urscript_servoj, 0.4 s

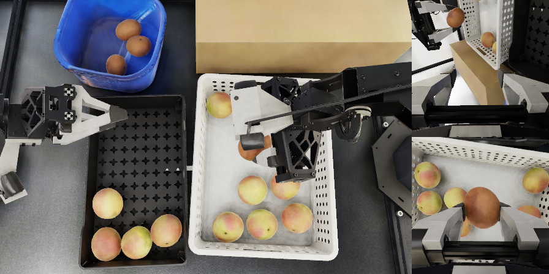R joints -5 -10 33 4 46 -12, 16 -98 151, -3 38 -93, 100 9 0, 41. L joints 8 -32 61 2 0 98, 44 126 203, 11 -88 -46, 11 47 -88, 61. Camera -127 -1 691, 28 -3 -96, -1 -100 2
servoj([-0.0823, -0.1780, 0.5733, 0.0774, 0.8042, -0.2114]) # right
rq_move(81) # right
servoj([0.1402, -0.5648, 1.0644, 0.0390, -0.0054, 1.7117]) # left
rq_move(1) # left

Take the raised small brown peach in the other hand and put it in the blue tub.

servoj([-0.0400, -0.1855, 0.5857, 0.0525, 0.6157, -0.1353]) # right
rq_move(111) # right
servoj([0.0201, -0.3861, 1.0314, -0.0175, -0.2693, 1.6662]) # left
rq_move(2) # left
